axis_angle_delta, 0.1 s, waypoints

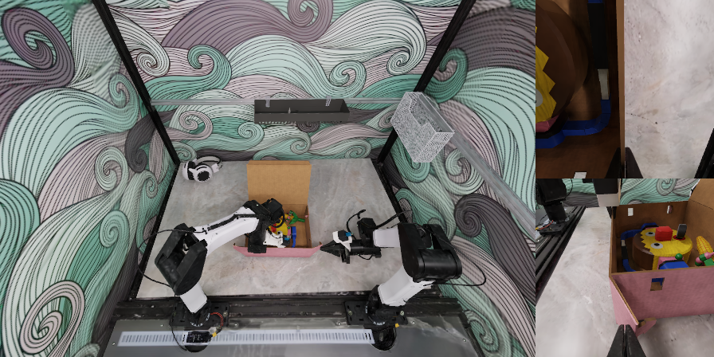R 209 -151 67, 6 97 -25, 100 -7 -4, 0. L 206 106 87, -2 4 -100, -100 3 2, 3. Camera -128 62 890, 65 0 -76, -1 -100 -1

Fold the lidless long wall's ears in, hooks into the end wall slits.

right position: 2.4 1.5 0.9; rotation: 0.32 -0.94 0.12 3.2
left position: -0.4 -0.7 0.0; rotation: -0.98 0.15 0.16 1.5; gripper: 0.0
